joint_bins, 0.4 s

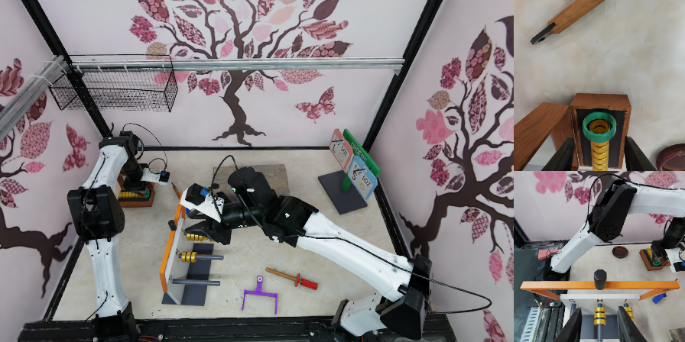R joints 56 82 82 -27 -29 -13, 178 89 342, 6 92 -39, 100 -7 0, 34. L joints 7 137 129 -77 1 96, 478 361 78, 7 0 -100, -100 -1 -7, 47. Camera -124 -51 889, 64 -2 -77, -2 -100 0

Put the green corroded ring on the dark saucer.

128 128 128 128 128 128 93 128 129 118 139 128 129 129
